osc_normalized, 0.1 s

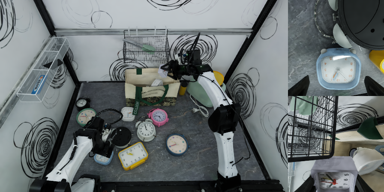R 570 -61 279, 45 78 -43, 10 -52 -85, 59. L 182 284 75, 15 -2 -99, -30 -95 -3, 93. Camera -126 74 886, 64 -1 -77, -1 -100 0

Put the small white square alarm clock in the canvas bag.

[0.029, 0.010, 0.008, 0.016, -0.028, 0.016, 0.05, 0.000, 0.000, 0.000, 0.000, 0.000, 0.000, -1.00]
